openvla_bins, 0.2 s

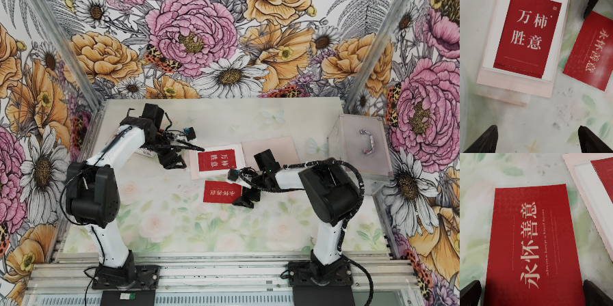R 26 145 1038, -71 34 61, 11 -81 58, 95. L -176 15 989, 46 37 81, 35 76 -55, 70. Camera 966, 0 -54 -84

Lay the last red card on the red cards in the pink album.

129 129 129 132 127 125 255 112 135 123 128 120 116 186
